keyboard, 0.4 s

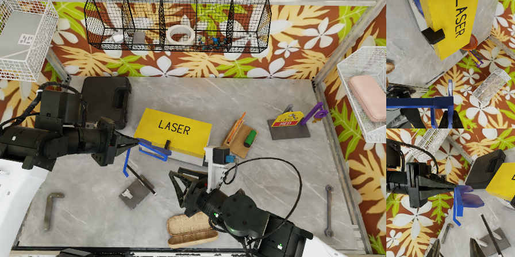R -29 510 143, -75 21 63, 55 72 42, 31. L -145 538 236, 70 65 27, 25 -59 76, 4. Camera 834, 1 89 46, 100 -1 0

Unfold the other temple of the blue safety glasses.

R> a14 f6 w4 i4 e5 j3 x1 L> a1 f1 s1 k1 q1 x4
